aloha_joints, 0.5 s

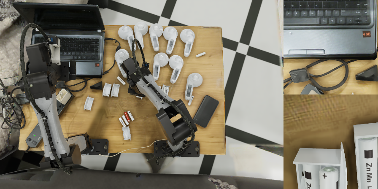R joints 34 99 63 -55 0 44, 243 -39 37, -2 -1 -100, -18 -98 1, 10. L joints 13 77 99 -84 5 12, 277 248 306, 48 2 -88, -1 -100 -2, 93. Camera -17 -50 1263, 20 1 -98, 2 -100 0
[0.220, 1.345, 1.727, -1.461, 0.088, 0.213, 1.00, 0.588, 1.731, 1.107, -0.963, 0.001, 0.769, 0.11]

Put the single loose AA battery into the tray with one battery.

[0.220, 1.345, 1.727, -1.461, 0.088, 0.213, 1.00, 0.585, 1.733, 1.097, -0.939, 0.002, 0.755, 0.05]
